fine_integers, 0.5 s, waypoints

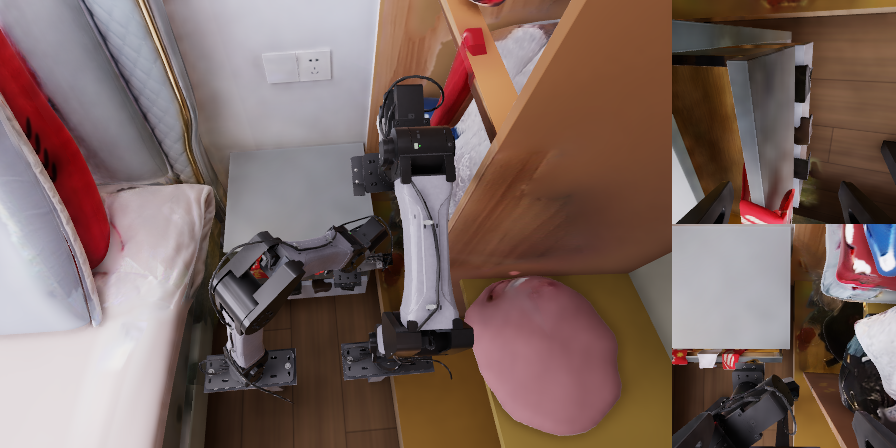R 280 -164 334, 45 1 -89, 1 -100 -1, 92. L 239 -83 0, 25 1 -97, -97 1 -25, 70. Camera -111 -44 903, 47 -2 -88, -8 -100 -2
27972,-16369,33384,-30480,-144,-7259,9200,23919,-8323,42,-20723,20902,-2539,7027

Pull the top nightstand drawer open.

27966,-16368,33357,-30484,-144,-7245,9200,24763,-8377,-2373,-20748,20913,-2474,7046
